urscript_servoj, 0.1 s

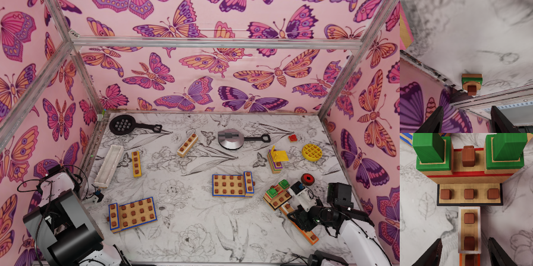R joints -17 53 25 -41 -25 -44, 198 -285 58, 42 32 -85, 55 -83 -4, 56. L joints 39 89 53 -60 -22 73, 136 495 61, -30 22 -93, -57 -82 -2, 58. Camera -116 71 879, 64 -1 -77, 0 -100 1
servoj([-0.2910, 0.9276, 0.4312, -0.7118, -0.4309, -0.7605]) # right
rq_move(103) # right
servoj([0.6856, 1.5530, 0.9272, -1.0434, -0.3782, 1.2664]) # left
rq_move(99) # left

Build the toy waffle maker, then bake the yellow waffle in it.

servoj([-0.2134, 0.9687, 0.3540, -0.5088, -0.3860, -0.6896]) # right
rq_move(100) # right
servoj([0.7183, 1.5703, 0.8560, -0.9627, -0.3818, 1.3005]) # left
rq_move(100) # left
